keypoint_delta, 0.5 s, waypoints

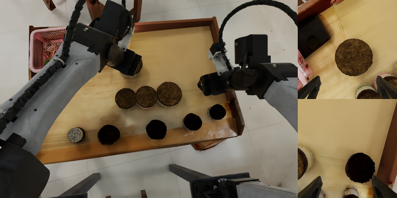R 264 546 219, -11 94 31, 95 1 31, 80. L -38 532 280, 17 92 36, 92 -2 -39, 92. Camera 636, 9 96 27, 100 -10 0

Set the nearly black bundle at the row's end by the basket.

R513506505515501518513497490 L521519513500503500491499503
